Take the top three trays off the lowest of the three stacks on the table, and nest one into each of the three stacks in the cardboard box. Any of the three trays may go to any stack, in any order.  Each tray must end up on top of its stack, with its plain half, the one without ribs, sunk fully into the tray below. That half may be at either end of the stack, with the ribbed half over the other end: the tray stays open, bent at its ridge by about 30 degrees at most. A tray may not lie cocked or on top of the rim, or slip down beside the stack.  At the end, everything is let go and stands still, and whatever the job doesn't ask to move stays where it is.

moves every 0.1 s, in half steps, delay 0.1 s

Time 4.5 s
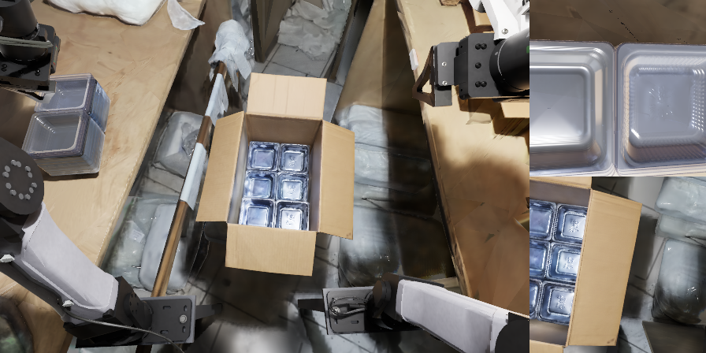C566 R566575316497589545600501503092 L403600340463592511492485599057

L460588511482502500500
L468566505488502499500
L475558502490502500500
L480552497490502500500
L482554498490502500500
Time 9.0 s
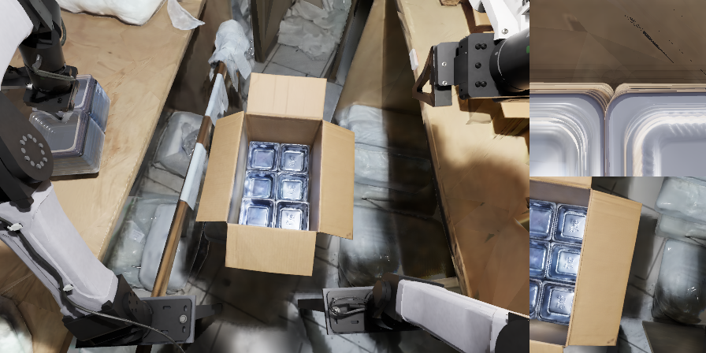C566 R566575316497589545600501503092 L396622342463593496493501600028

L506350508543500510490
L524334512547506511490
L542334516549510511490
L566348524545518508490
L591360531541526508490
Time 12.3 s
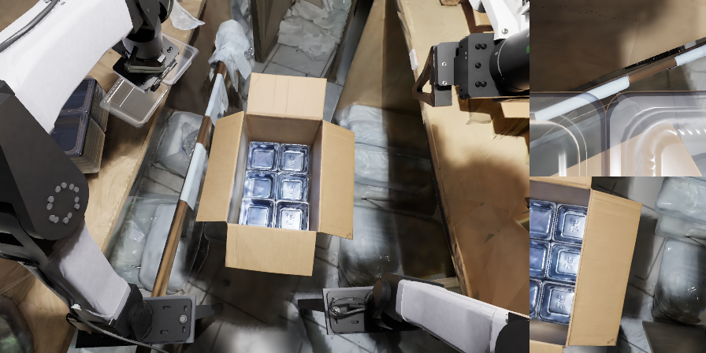C566 R566575316497589545600501503092 L451613354478591535559484579028

L703604502499594506490
L738632467496610509490
L688604470497586505490
L671596455499582504490
L647580452504576501490
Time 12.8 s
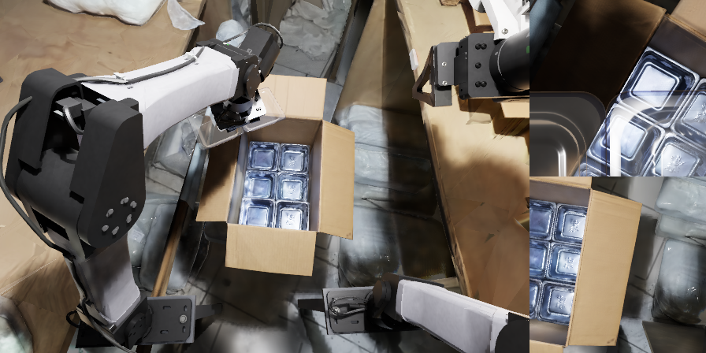C566 R566575316497589545600501503092 L491635346495594535594493533028

L649588432503580503490
L641586424500576502490
L598560449500554500490
L552528487505530497490
L522510509507514496490
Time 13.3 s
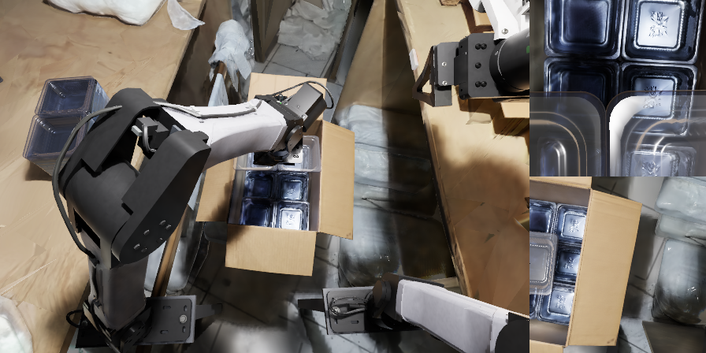C566 R566575316497589545600501503092 L513649331507595531600496492028

L512508511505508497490
L508510508503506497490
L507508506502504499490
L507508506
L505510505
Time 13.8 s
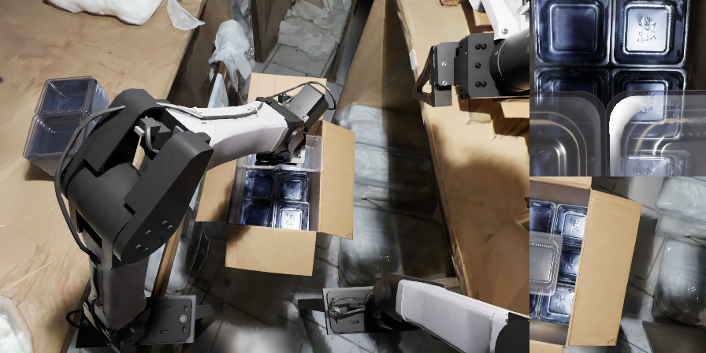C566 R566575316497589545600501503092 L514649332509594533599495489028

L503510503
L502508500
hold
hold
hold
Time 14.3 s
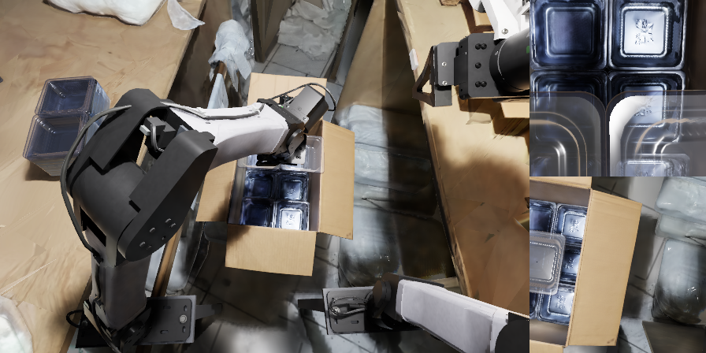C566 R566575316497589545600501503092 L515650332509594533599495487028

L500518500
L500536502
L499566504
L499582506
L502566511
L505564515
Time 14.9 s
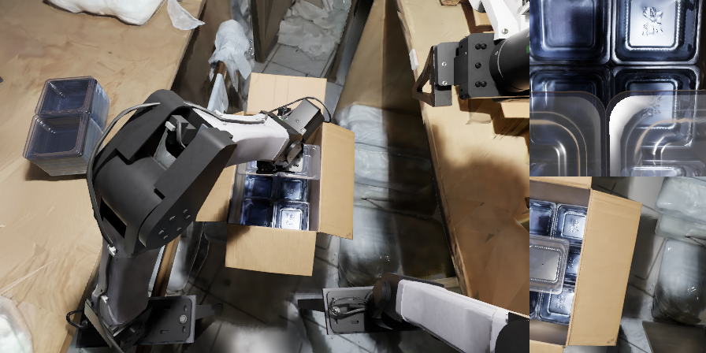C566 R566575316497589545600501503092 L514661331508595531599496487028

L507562522506500493490
L505564522505500495490
L500576518
L502576519
L504556517505500495490
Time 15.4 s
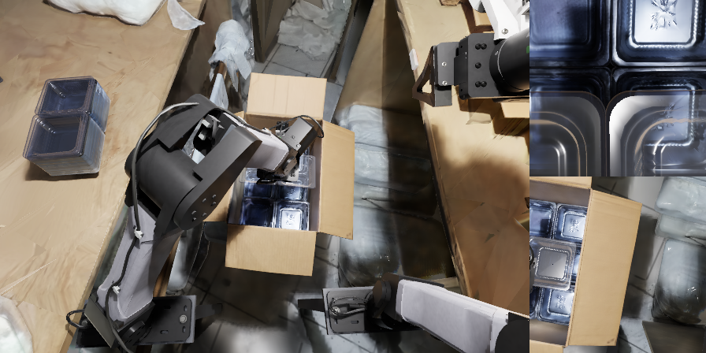C566 R566575316497589545600501503092 L514676332508595531599496487028

L504556517505500495490
L508558520505500495490
L506566518505498495490
L505568515
L511550523506498493490
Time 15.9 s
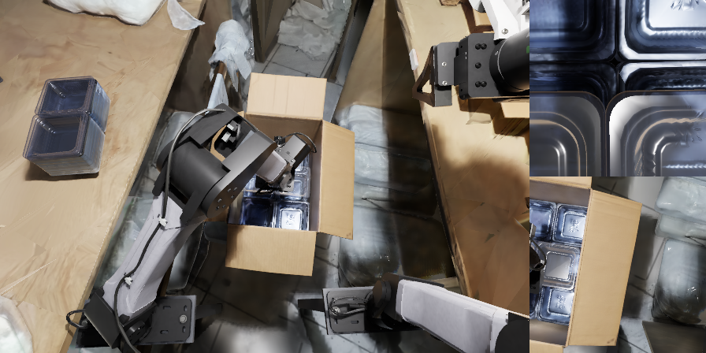C566 R566575316497589545600501503092 L513692331507595530599497486028

L519534531508498492490
L522528536510498492490
L521528534510498492490
L516530528508498494490
L511528523505498495490
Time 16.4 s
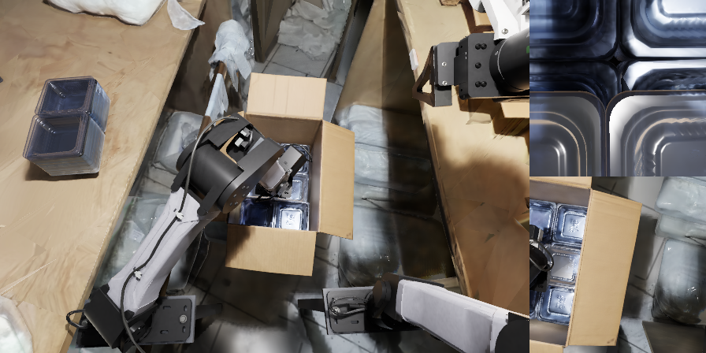C566 R566575316497589545600501503092 L513703332509595531599495486028

L509526523505498497490
L506516518
L503514515
L501514515
L501516513
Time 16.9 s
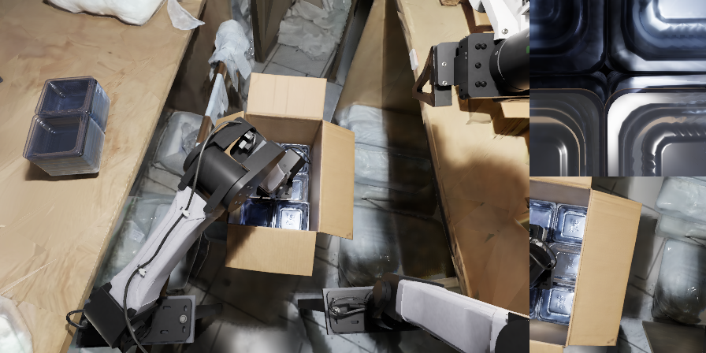C566 R566575316497589545600501503092 L515707333511594532599493486028

L499518512
L498518510
L498516508
L499514506
L499514506
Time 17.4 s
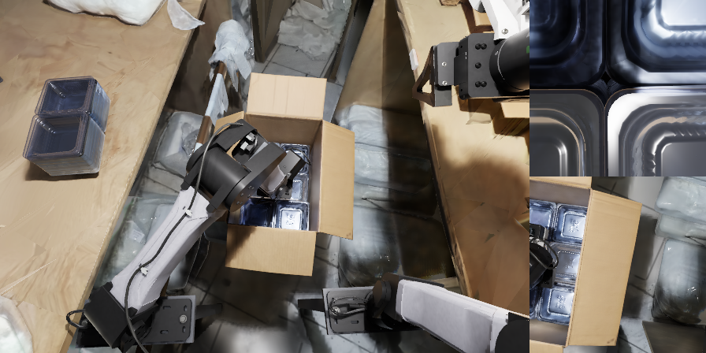C566 R566575316497589545600501503092 L515709334511594533599493486028

L499514504
L499514504
L498512501
L498510501
L498510501
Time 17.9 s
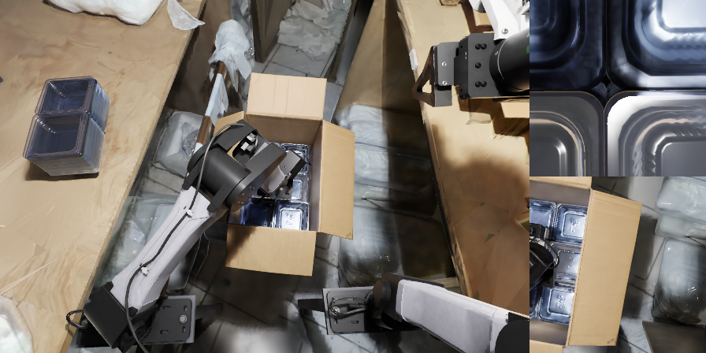C566 R566575316497589545600501503092 L515709334511594534599494486028

L498510501
L498510500
L498510500
L496508499
L496508499
L496508499
L496508499
L498508500
L496512499500498502529
L496516499500498502529
L497520497500498502525
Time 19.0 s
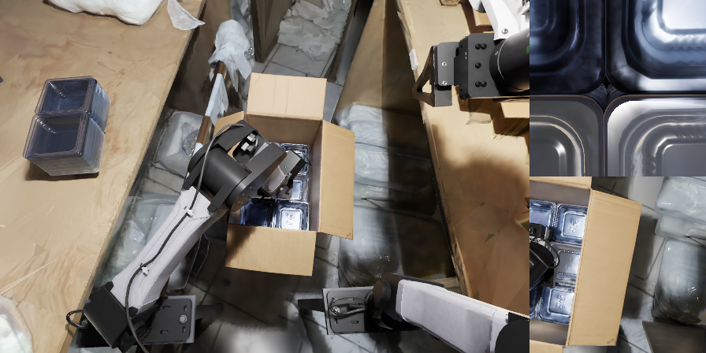C566 R566575316497589545600501503092 L515710334510594533599494486042

L500512500
L500512500
L500512500
L499512498
L499512498
L498492500500498498500
L500470502503498497500
L502434500505498495500
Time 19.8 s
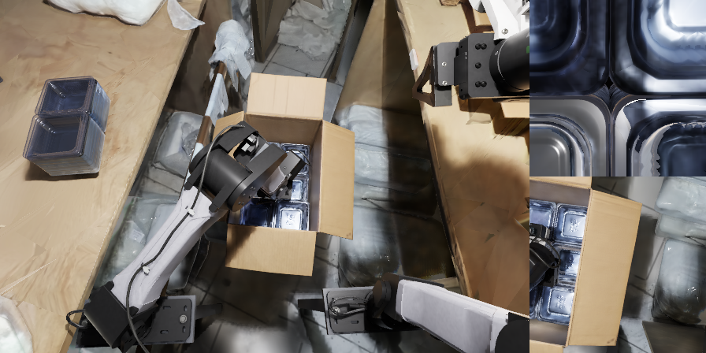C566 R566575316497589545600501503092 L515711335510594534599494486055

L501398502508498492500
L508360508511498490500
L525330526516500485500
L530358530516500485500
L524358520511500488500
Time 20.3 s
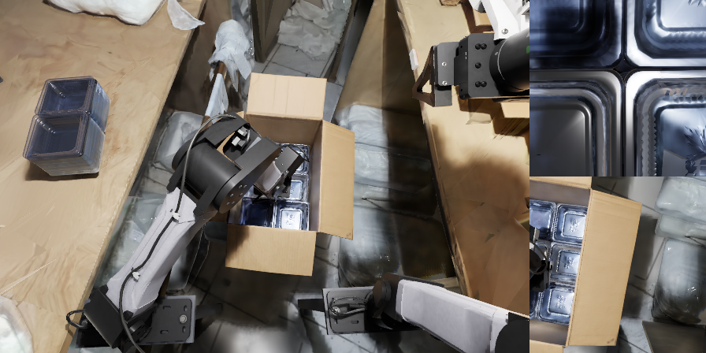C566 R566575316497589545600501503092 L514697334513592537599492486055

L512358503506500493500
L502338490505500495500
L504314493508500492500
L505356495508500492500
L496366483506500493500
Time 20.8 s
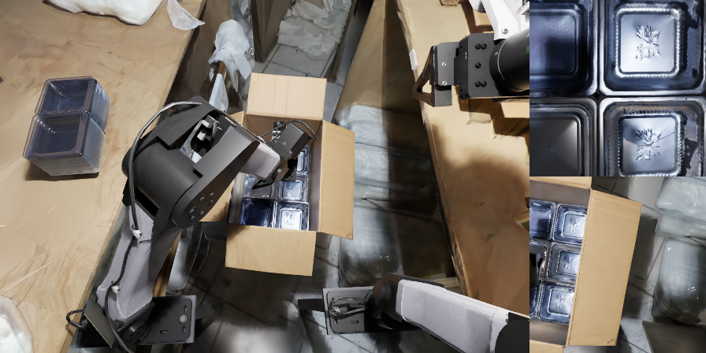C566 R566575316497589545600501503092 L516672336517589542598488486055

L485372466503500497500
L482396463
L495414478
L501450486
L498474483
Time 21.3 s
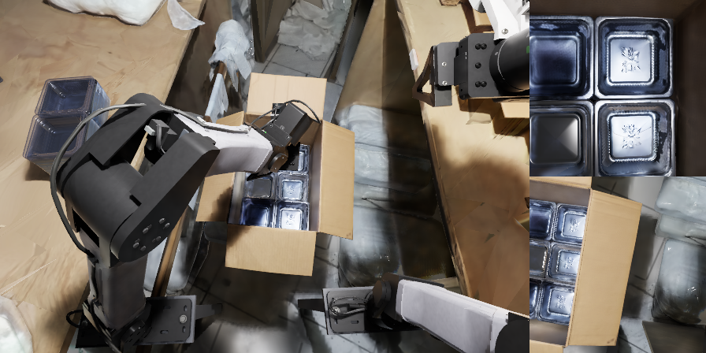C566 R566575316497589545600501503092 L515656335519587544598486485055

L499474485
L502472490
L504470499503500495500
L505480503
L501494502
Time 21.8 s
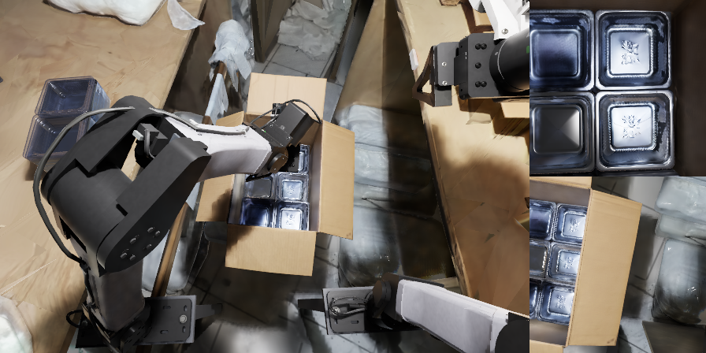C566 R566575316497589545600501503092 L514653333520588544598486484055

hold
L500504500
L500504500
L500504500
L498504500
L498504501
L498504501
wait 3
L495500505500496502500
L479492518500486502500
L456478537498472501500
L426460563498454501500
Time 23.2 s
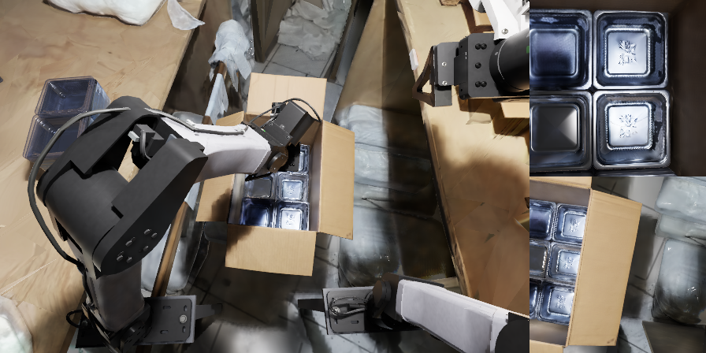C566 R566575316497589545600501503092 L514653332519588543598485487055

L393434588498434501500
L366414598500420502500
L338400590499408504500
L311390569499400506500
L290378548498394508500
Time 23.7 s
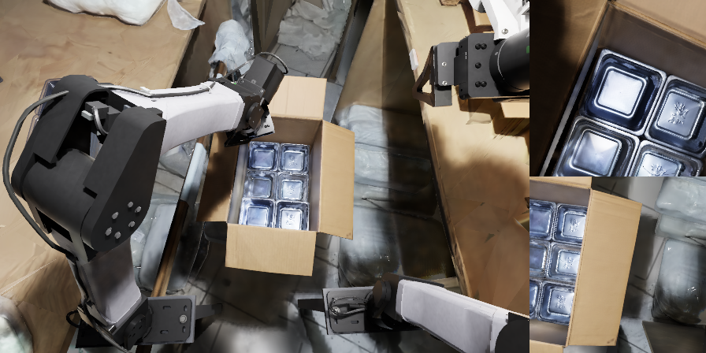C566 R566575316497589545600501503092 L492642349502590544594483529055

L275364524500390508500
L269356498502388511500
L269356469501390513500
L281360443501394515500
L297366420500400516500
